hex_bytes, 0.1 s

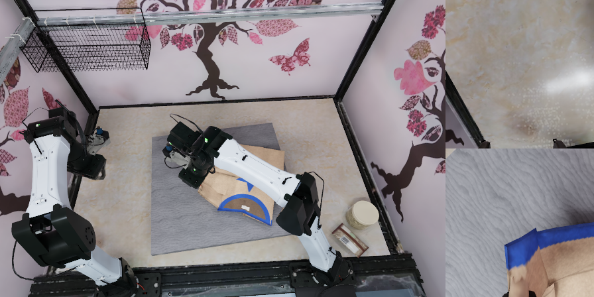R -105 733 362, -29 95 6, 48 9 87, 12. L -405 716 375, -2 100 8, 96 4 -29, 44. Camera 922, -1 84 54, 100 1 0

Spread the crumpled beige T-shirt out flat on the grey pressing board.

7E78267C07537DF785FFF80080080080080080084C
